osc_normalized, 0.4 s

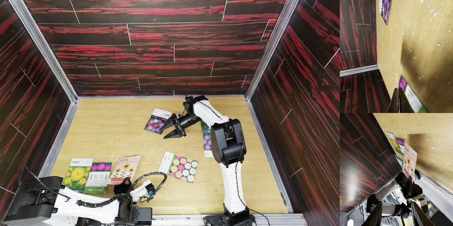R 343 -33 180, -33 88 -34, -44 -45 -78, 43. L 159 122 101, 90 11 -42, -40 -16 -90, 4. Camera -115 -64 883, 63 0 -77, -1 -100 -1

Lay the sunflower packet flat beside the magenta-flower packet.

[0.000, 0.000, 0.000, 0.000, 0.008, 0.000, 0.09, -0.024, 0.028, -0.213, 0.079, -0.013, 0.062, 1.00]
